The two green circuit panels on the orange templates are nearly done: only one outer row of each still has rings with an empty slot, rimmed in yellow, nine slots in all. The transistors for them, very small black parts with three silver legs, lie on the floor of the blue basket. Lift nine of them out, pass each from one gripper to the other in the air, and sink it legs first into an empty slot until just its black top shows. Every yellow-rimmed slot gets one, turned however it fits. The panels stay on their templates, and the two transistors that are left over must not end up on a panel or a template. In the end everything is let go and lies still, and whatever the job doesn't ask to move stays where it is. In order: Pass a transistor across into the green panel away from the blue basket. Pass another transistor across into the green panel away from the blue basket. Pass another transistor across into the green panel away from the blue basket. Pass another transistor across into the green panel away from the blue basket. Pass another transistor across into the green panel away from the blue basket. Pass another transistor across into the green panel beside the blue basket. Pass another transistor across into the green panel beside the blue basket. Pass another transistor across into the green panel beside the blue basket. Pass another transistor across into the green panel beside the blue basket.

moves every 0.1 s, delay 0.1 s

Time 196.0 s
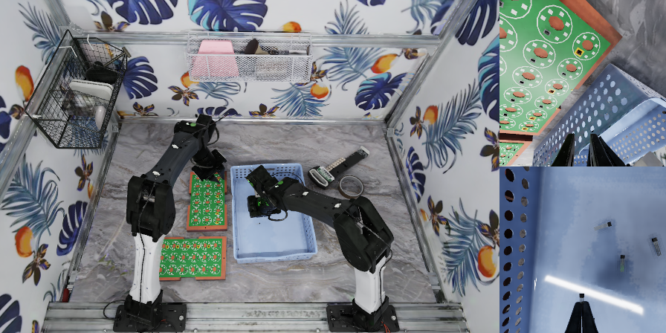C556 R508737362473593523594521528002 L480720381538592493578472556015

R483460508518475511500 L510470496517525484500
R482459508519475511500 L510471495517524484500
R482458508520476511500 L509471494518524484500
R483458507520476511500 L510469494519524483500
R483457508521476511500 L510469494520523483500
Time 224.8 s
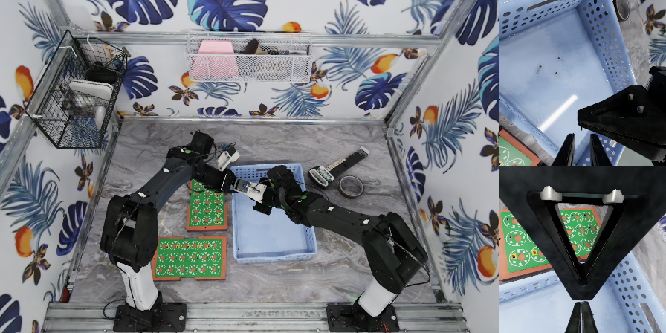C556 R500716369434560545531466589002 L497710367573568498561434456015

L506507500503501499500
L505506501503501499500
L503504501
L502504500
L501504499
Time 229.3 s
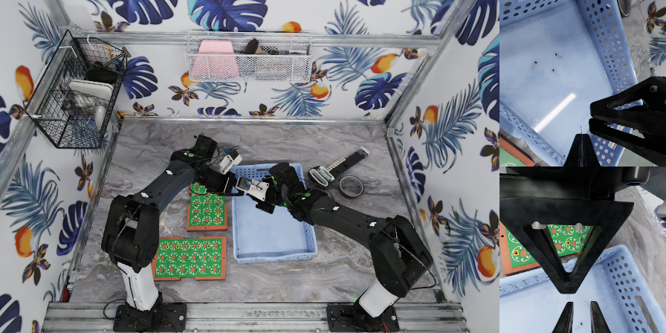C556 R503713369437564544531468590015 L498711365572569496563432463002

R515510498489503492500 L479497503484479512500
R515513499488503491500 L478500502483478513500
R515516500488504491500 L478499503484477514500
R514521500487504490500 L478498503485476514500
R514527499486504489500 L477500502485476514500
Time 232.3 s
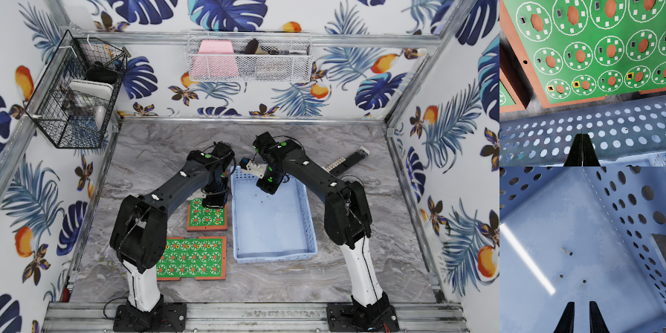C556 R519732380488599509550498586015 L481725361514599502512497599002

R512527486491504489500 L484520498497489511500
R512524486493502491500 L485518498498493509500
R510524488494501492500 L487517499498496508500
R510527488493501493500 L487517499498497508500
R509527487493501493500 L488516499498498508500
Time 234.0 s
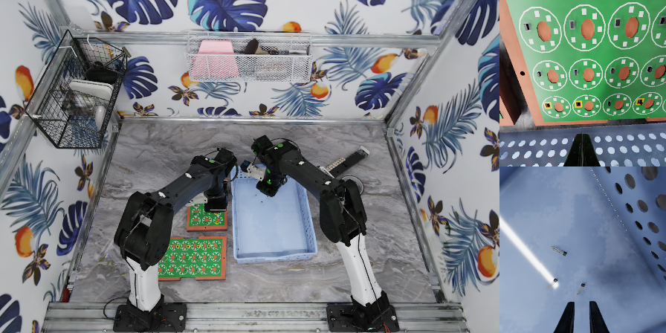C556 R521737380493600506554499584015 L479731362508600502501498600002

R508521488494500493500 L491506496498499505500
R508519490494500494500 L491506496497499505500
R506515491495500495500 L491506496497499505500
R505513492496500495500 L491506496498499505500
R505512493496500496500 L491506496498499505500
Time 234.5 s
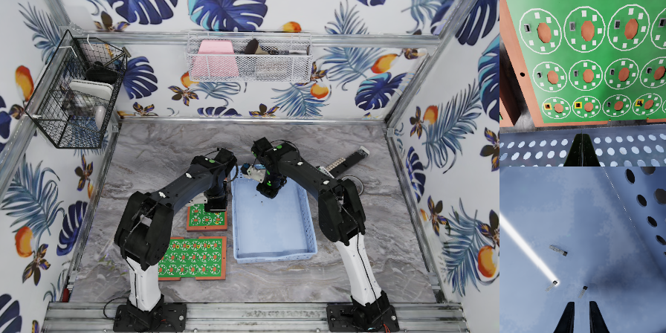C556 R522739379495600504554500584015 L479731362508600502501498600002

R505511493496500496500 L491506496498499505500
R505511493496500496500 L491505497498499505500
R505511493497500496500 L491505497498499505500
R505511493497500496500 L492505497498499505500
R505512493497500495500 L493505496498499504500
R506511492496500495500 L493505496498499504500
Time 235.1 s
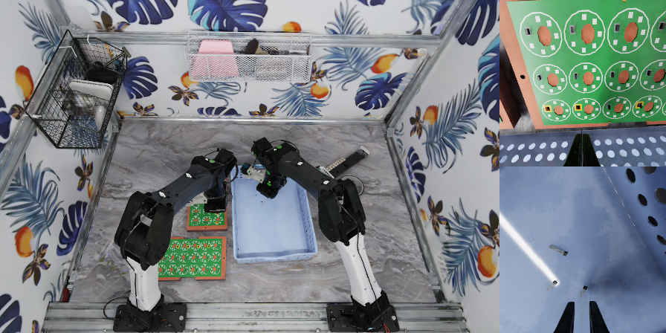C556 R522739379495600504554500584015 L479732362507600502501498600002

R506511492496500495500 L493504496497499504500
R505511492496500496500 L493504497498499504500
R505511493496500496500 L494504497498499504500
R505511493497500496500 L494503498498499504500
R505511493497500496500 L494503497498499503500
R506513494497500495500 L493505498498500504500
R507515495497501494500 L492507499498499505500
R507516495497501494500 L492508499498499505500
R507517494496500494500 L493508499498500505500
R506516494496500495500 L493507499498500504500
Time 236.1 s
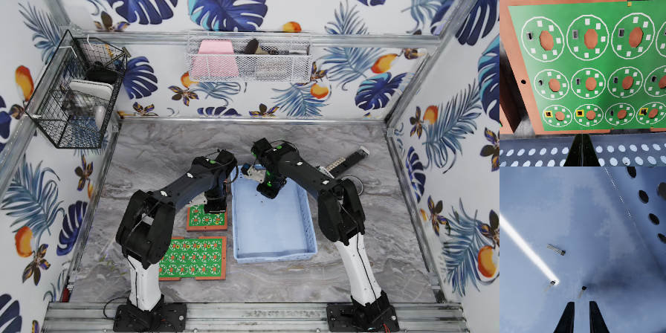C556 R522740379496600504554499584015 L478733361505600501501499600002

R505515493496500495500 L494506499498500504500
R505513494497500496500 L494505499498500504500
R505512494497500496500 L494505499499500504500
R505511494497500496500 L494503499499500503500
R505511493497500496500 L494502499499499503500
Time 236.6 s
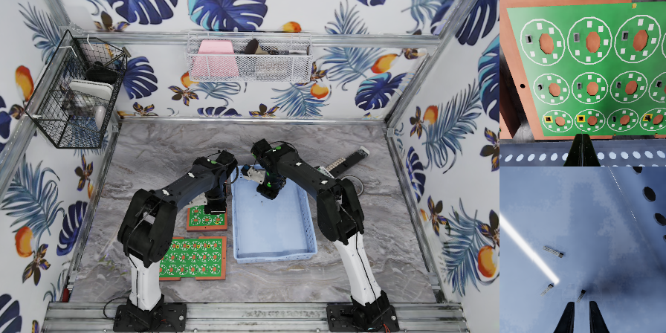C556 R522741379497600503554499584015 L478735361504600500501500600002

R505511493497500496500 L495502499499500503500
R505511493496500496500 L495502499499500503500
R505511493496500496500 L495502499499500503500
R505511493496500495500 L495502499499500503500
R505511494497500496500 L495502499499500503500
R505511494497500496500 L495502499499500503500
R504510494497500496500 L496501499
R505510493497500496500 L497500499
R505510494497500496500 L498499500
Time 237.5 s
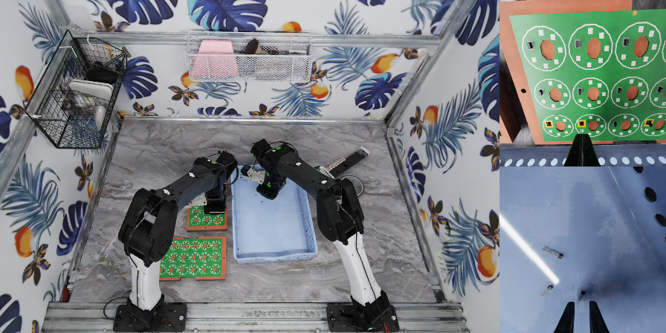C556 R522741379497600503554499584015 L477735361502600499501501600002

R505510494497500496500
R505510493497500496500
R505510493497500496500
R505510493497500496500
R505510493496500496500
R505510493496500496500
R504510493497500496500
R504509494497500497500
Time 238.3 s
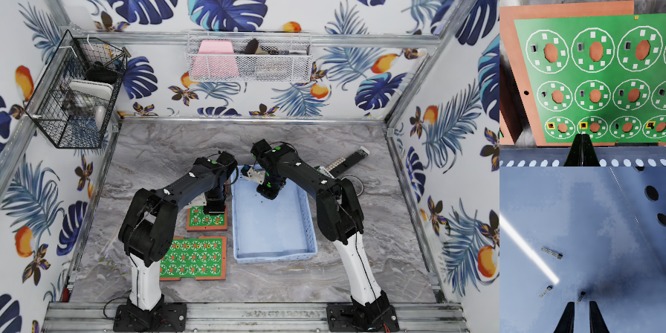C556 R522742379497600503554499584015 L476735361501600499501501600002

R504508495497500497500
R503508494497500497500
R503508494497500497500
R504508494497500497500
R503508494497500497500
R503508494497500497500
R503508494497500497500
R503508495497500497500
R503508494497500497500
R503507495498500497500
R503504495498500498500
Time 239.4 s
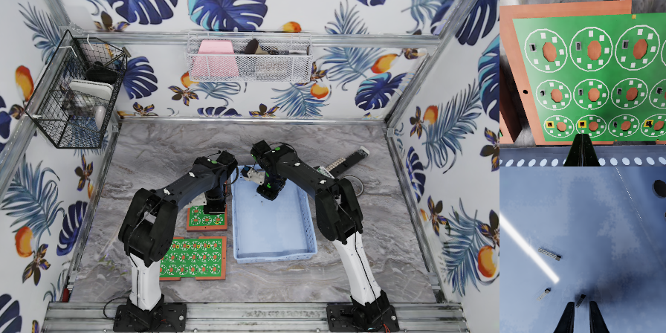C556 R523743379498600502554499584015 L477735361501600499501501600002

R503504495
R502503495
R502503495
R502504495
R502504495
R502504495
R503504495
R502504495
R502503495
R502503495
R502503496
R502503495
R502503495
R502503495
R502503496
R502503496
R502502496
R502503496
R502502496
R502502496
R502502496
R502502496
R502502496
R502503496
R502502496
R501502496
R501502497
R501502497
R501502497
R501502497
R501502497
R501502497
R501502497
R501502497
R500501498
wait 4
R499501499 L500503500
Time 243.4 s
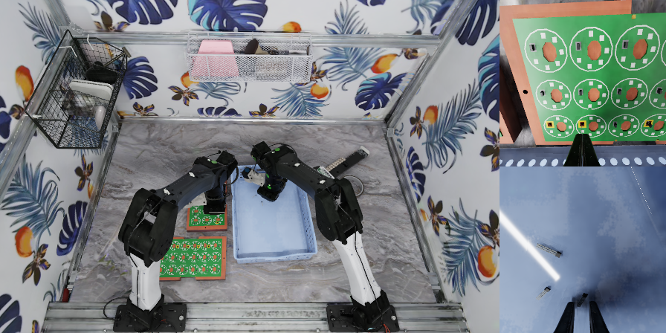C556 R524744377500600501554500584015 L477735361501600499501501600002

R499502499 L500505500499500501500
L499506500
R500502500500500499500 L499506500
R500503500 L499504500
R500504500 L500504500
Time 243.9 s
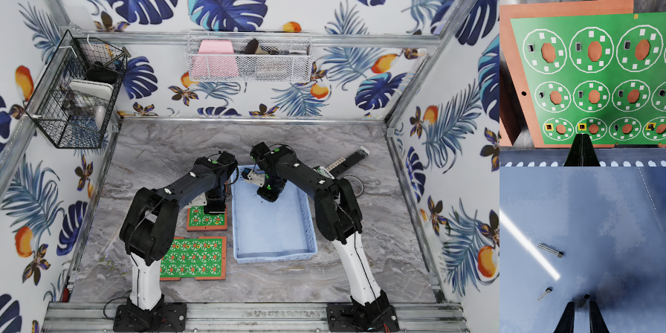C556 R524745377501600500554499584015 L477736361501600498501502600002

R500502500 L499504500
L499504499
L499503500
L500503499
L499503499
L499503499
L499503500
L499503499
L499503499
L499503499
L499503499
L499503499
L499503499
L498503499
L498503498
L499503498
L499503498
L499503498
L498503498
L498503498
L498502499
L499502498
L499502498
L499502498
L499502498
R500501499499500500495 L499504499
R500500500500500500495 L499507499500499500500
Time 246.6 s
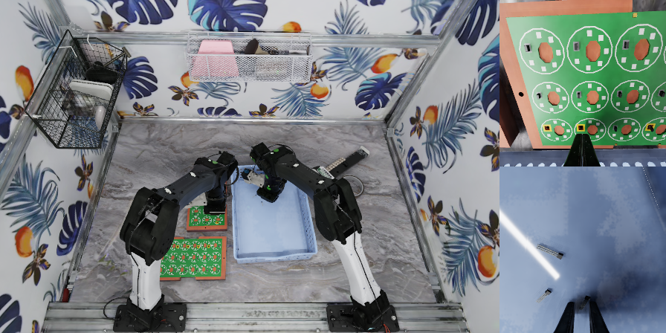C556 R524745377501600501554499584013 L477737361500600499501501600002

R500500500500500500494 L499508499
R499500499500500500495 L500507499
R499500499499500501495 L501504500
R498500497 L501503501
R498500497
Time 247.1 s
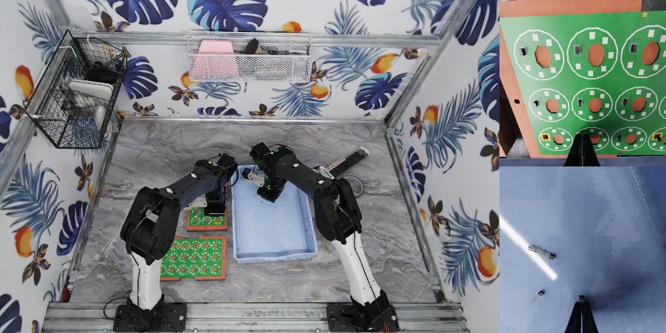C556 R524745378502600503554497584002 L476739361500600499501501600002

R498500497
R498500497
R498500497
R498500497
R498500497498500501506
R498500497
R498500497
R498500497
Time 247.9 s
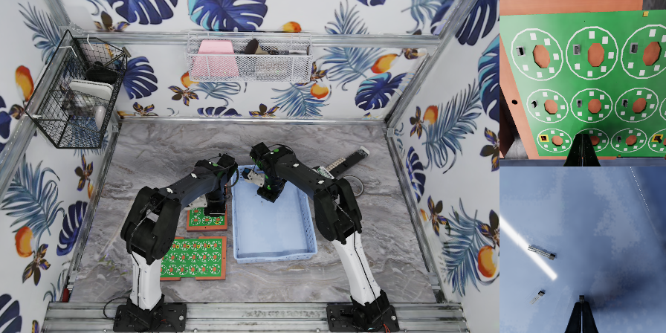C556 R524745378502600502554497584002 L476739361500600499500501600002

R498500497
R498500497
R499496497 L500500499500501500515
R499492498 L500500499500501500515
R500488499501499503500 L500495499500500500510
R500484502504497505500 L500489500
R500481503507496507500 L500485500500505498500
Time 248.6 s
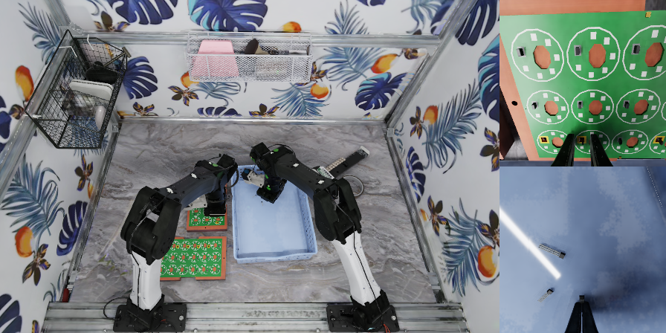C556 R523745376500600500554500584002 L476739361500600499500501600015

R500477504508495508500 L500480500500510496500
R500473507510495509500 L502476501501517492500
R498469511512495510500 L504472502502522489500
R497465513514495511500 L504468503503525487500
R495462516516495512500 L504466503504528486500
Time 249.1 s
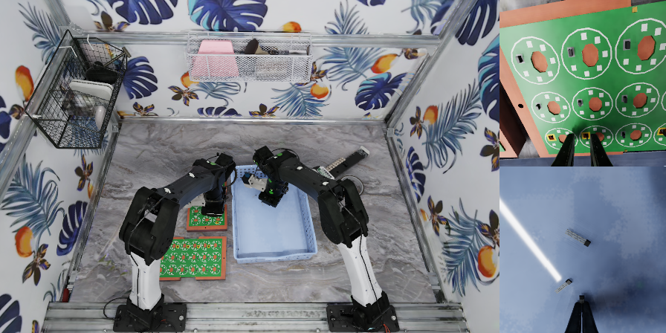C556 R523744372494600499549504587002 L476737360505600496516503599015

R494460518517496512500 L506467502505529485500
R493460518517496512500 L507467503506529485500
R492461518517496512500 L508467503507529485500
R491463516517496512500 L509467503508530485500
R491463516517496512500 L509467504509529485500
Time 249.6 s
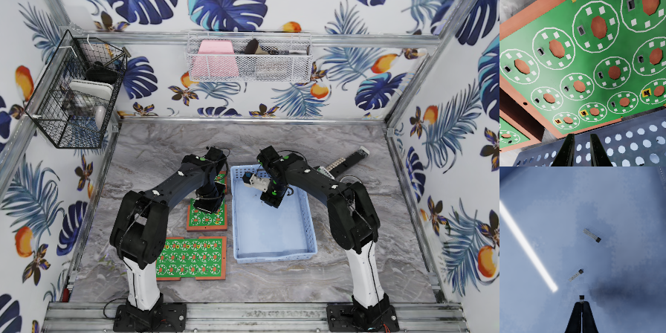C556 R521740372484599505545503589002 L476731360516599495543497590015

R490462516517496512500 L510466505510529484500
R489461516518496512500 L510465506511529484500
R488461515518496512500 L511465507512529484500
R488461514518496512500 L511465507513529484500
R487461515519496512500 L511465506514528484500
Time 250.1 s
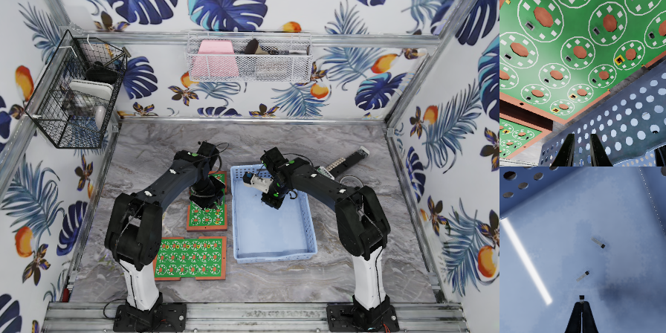C556 R519736371474596512541500591002 L478726361530595494570483569015

R487461514519496512500 L511464506515528484500
R485461513519495512500 L512464506516528483500
R484460513519495513500 L513463507517527483500
R483460513519495513500 L512463507517527483500
R483459512519496513500 L513462507518527483500
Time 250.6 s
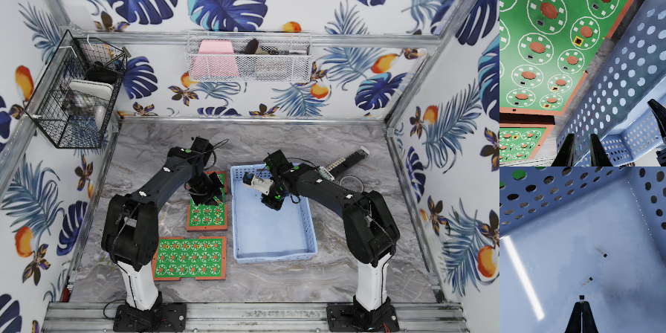C556 R516734370465592518537496593002 L480721362542591493583465544015

R483459512520496513500 L513462508519526483500
R483458512520496513500 L513463507520526483500
R483458512520496513500 L513464507521526483500
R483457513520496513500 L513463508522525482500
R483457512520497513500 L514462508523525482500
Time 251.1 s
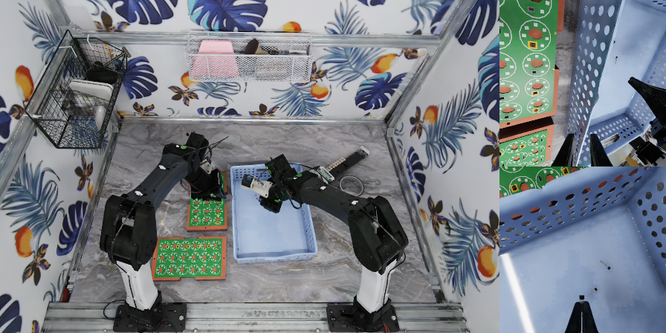C556 R512731369456586524534491594002 L483716363553585493585449513015

R483457512521497513500 L515461508523524482500
R483456511521497513500 L516461509524524482500
R483456512521497513500 L516462509525523482500
R483455512521497513500 L516464509526523482500
R483455512521497513500 L518468509524520483500
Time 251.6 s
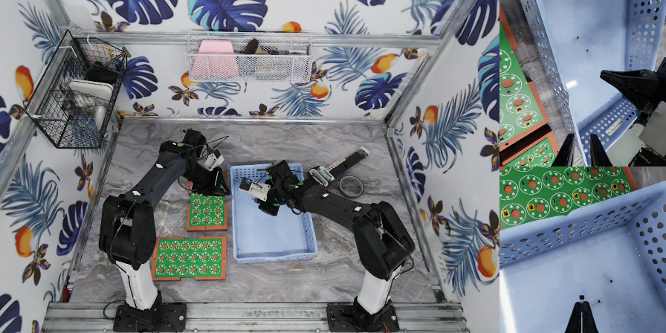C556 R508728368448580530531485594002 L486711364563578493576437482015

R483454511521497513500 L519471510522517484500
R484454511521498513500 L519476509517512487500
R485454511520498513500 L518481507513508490500
R487455512519499512500 L516485506510505492500
R487455512519499512500 L516488504508504493500
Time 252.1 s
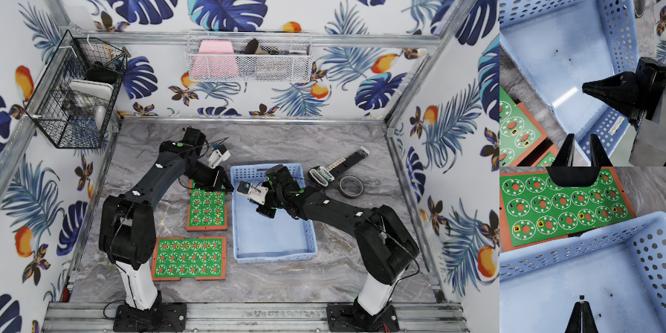C556 R504726367441573535529479593002 L489708366568573495568435466015

R487455511520499513500 L516490502507504493500
R489456511519499512500 L514490501505503493500
R490456511517500510500 L513490502505503493500
R490455512515501509500 L512489502505503494500
R492456511514501508500 L512489501504503494500
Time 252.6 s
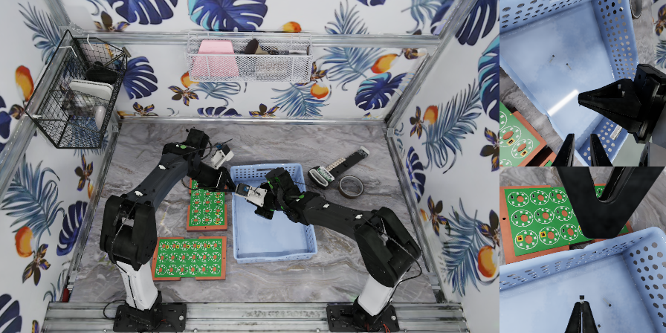C556 R502725367437568538528475593002 L491710367568573496567435464015

R494458512514501508500 L511488501504503494500
R495458513514502508500 L509489501504502494500
R496459514514502508500 L508489501504502494500
R496460513513502507500 L508489501503502494500
R496460512513502507500 L509487501504502494500
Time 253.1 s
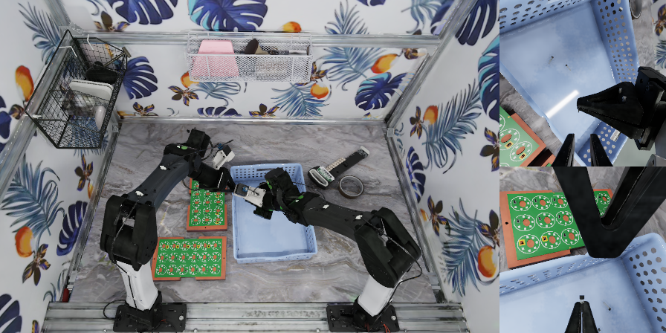C556 R501724366437567538528474592002 L492710367569573496567435464015

R497461512513502507500 L509486501504503494500
R497461512513502507500 L508486501504503494500
R497461512513502507500 L508486501504503494500
R497461512513502507500 L508486501504503494500
R497461512513502507500 L508486501504503494500
R497465512511502506500 L508486501504503494500
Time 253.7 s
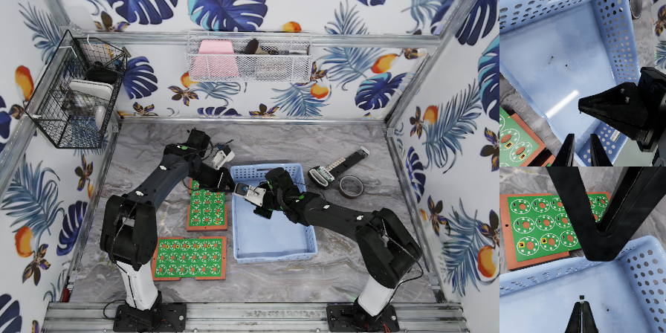C556 R501720367435564540529472591002 L492710367569573496567435464015

R498476509509502504500 L508486501504503494500
R499489506505501502500 L508487501504503495500
R500496505 L506489502504502496500
R500497504 L505490502504502497500
R501498503 L503491502504501498500
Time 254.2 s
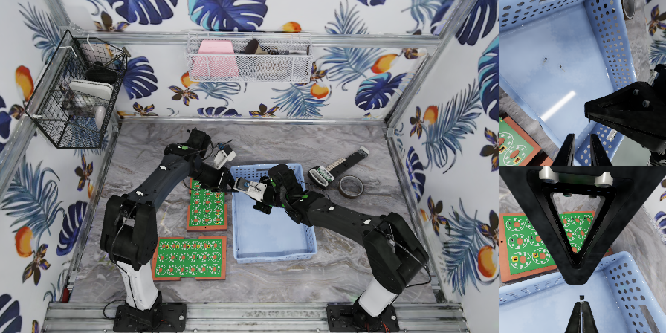C556 R500714369433559545530467589002 L493709366571570496564433463015

R501498503 L502492502504501498500
R501498503 L502492502503501499500
R501498503 L502492501503501499500
R501498503 L502492501503501499500
R501499503 L502492501503501499500
R501499503 L502492501503501499500
R501499503 L502492501503501499500
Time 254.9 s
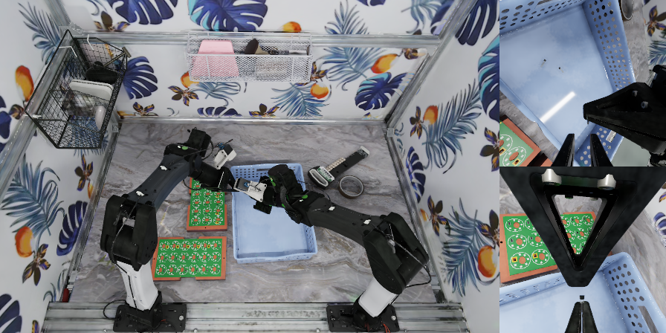C556 R500714369433558545530466589002 L494709367571570496564433463015

R501500502 L502492501503501499500
R501500502 L501492502503501499500
R501500502 L501493502
R501500502 L500494501
R501500502 L500496500
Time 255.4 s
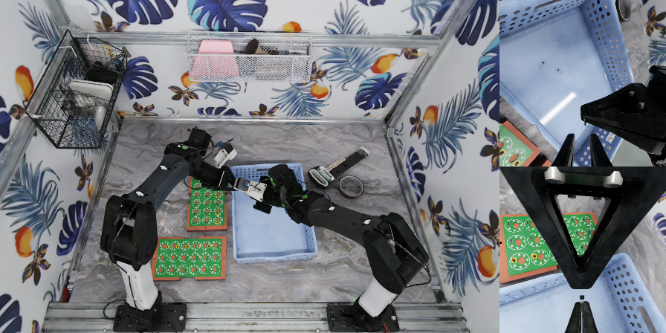C556 R500714369433558545530466589002 L494708367572570496563433461015

L500496500
R501500501 L502499499
R500500500 L504502499
L506504499501501500500
R500500499500500500500 L504505498
L503507498501501500500
L503509499
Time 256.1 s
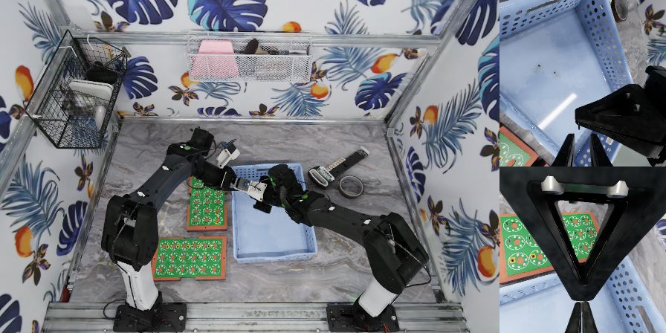C556 R500714370433558546531466589002 L496708367572569497562433458015

L503510498501501500500
L504509498
L502508498
L501507499
L500507498
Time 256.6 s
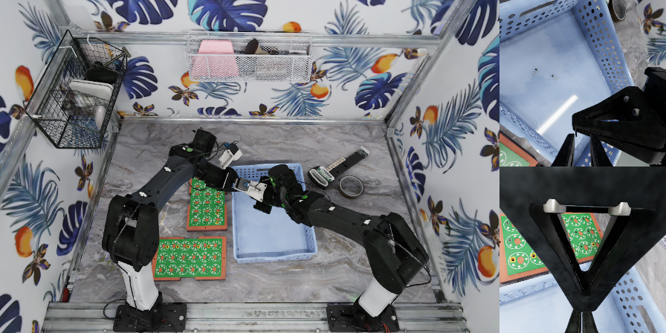C556 R500714369433558546531466589002 L498708367573568497560434455015

L499507498
L499508498
L498508498
L498508498
L498508498
L498508498
L498508498
L498508498
L498508498
L498507498
L499505499
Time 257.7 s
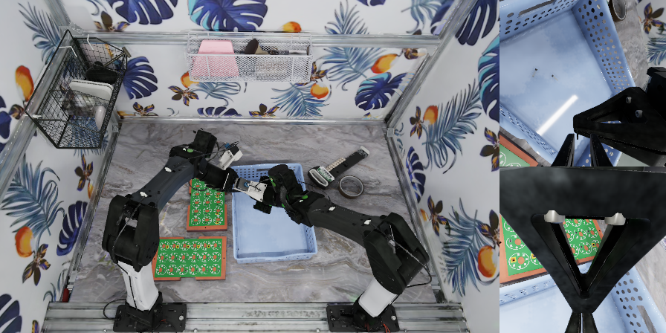C556 R500714369433558546531466589002 L498709367573569497560434456015

L499503500
hold
hold
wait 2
L501502502501500500500
L502502502502500499500
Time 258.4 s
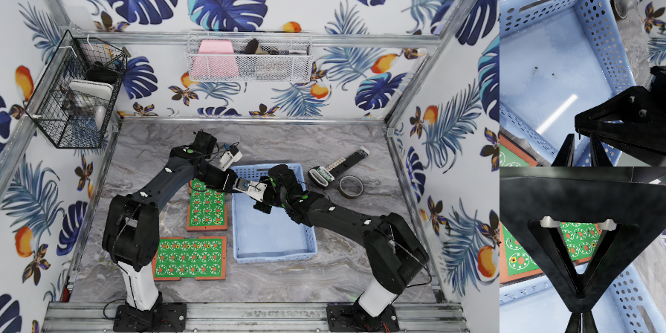C556 R500714369433558546531466589002 L498710366573569497561434456015

L502502502
L502501501
L502499502
L501499501
hold
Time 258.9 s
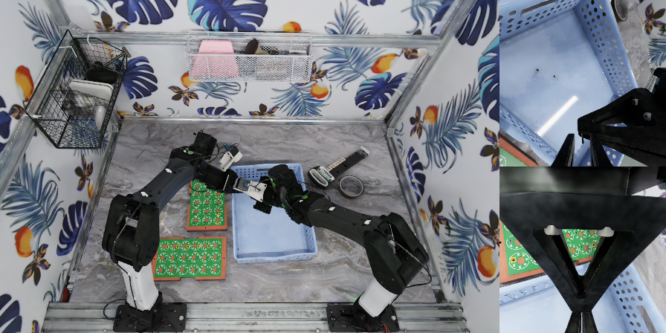C556 R500714369433558546531466589002 L498711367573568498560434456015

hold
L501499500500500500495
L500499500500500500495
L500499499500500499494
L501499499500500499495
L500499500500500500495
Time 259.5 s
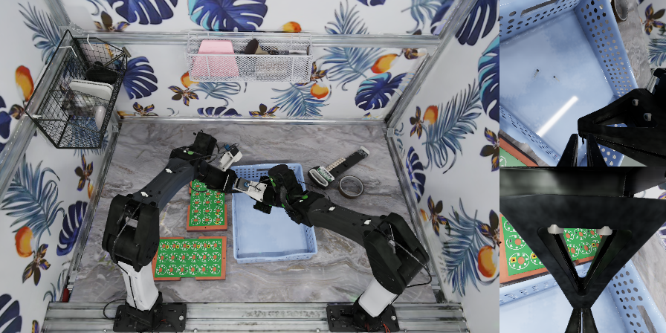C556 R500714369433558546531466589002 L498711367573568498560434456005

L500498500500500500495
hold
L500498501
L500498501
L500498501
L500498501500500500506
L500498501
L500498501
L500498501
L500498501
L500498501
L500498501
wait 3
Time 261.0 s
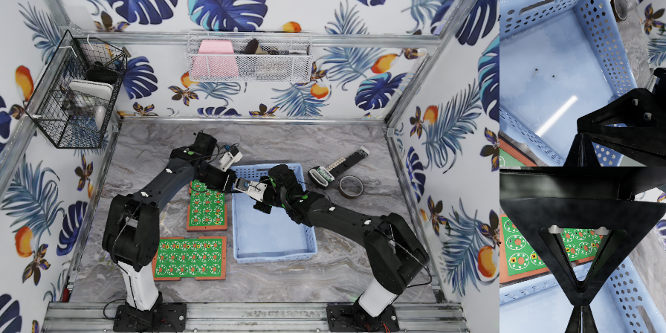C556 R500714369433558546531466589002 L498711367573568497560433456002

hold
R500501500500500500528
R500500500500500500528
R500500500500500500517
hold
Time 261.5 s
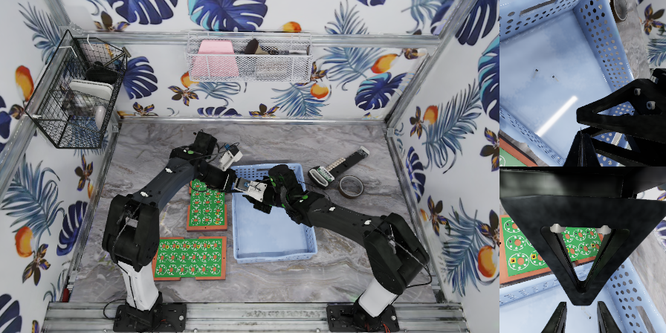C556 R500714369433558546531465589029 L498710367573568498560434456002

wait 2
R502499499 L497498500
R504497497 L494495500
R506495496 L490494499497497502500
R508495495 L488494499494494504500
R510497495 L484496498490489506500
R511501494 L482497498486485509500
